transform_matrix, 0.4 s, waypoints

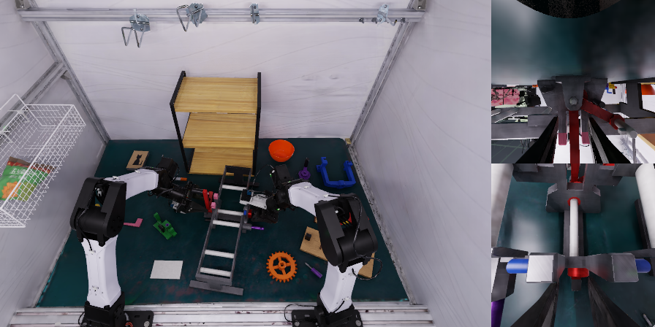R 338 -106 46, 11 58 -81, 99 -15 2, 42. L 367 76 66, -11 -86 -50, 99 -15 4, 42. Camera -139 -67 873, 66 0 -75, -1 -100 0
right matrix: 0.112 0.988 0.109 0.338 0.800 -0.155 0.580 -0.106 0.590 0.022 -0.807 0.046; gripper: 0.042
left matrix: 0.111 0.988 -0.107 0.367 0.488 -0.148 -0.860 0.076 -0.866 0.043 -0.498 0.066; gripper: 0.042

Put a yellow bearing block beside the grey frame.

right matrix: 0.138 0.986 0.096 0.332 0.800 -0.168 0.576 -0.122 0.584 -0.002 -0.812 0.062; gripper: 0.043
left matrix: 0.100 0.989 -0.108 0.369 0.482 -0.143 -0.864 0.099 -0.870 0.034 -0.491 0.077; gripper: 0.043
